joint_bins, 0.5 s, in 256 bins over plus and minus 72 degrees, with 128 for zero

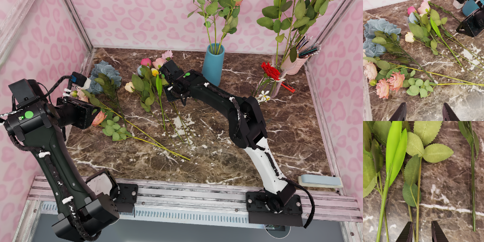R joints 46 140 124 -48 11 18, 418 92 73, 43 19 -88, 42 -91 1, 23. L joints 37 55 71 -78 36 47, 209 333 280, 65 -25 -71, -34 -94 1, 42. Camera -122 28 871, 46 3 -89, 6 -100 0

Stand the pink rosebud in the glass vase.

128 129 127 131 128 128 60 128 128 128 128 128 128 116
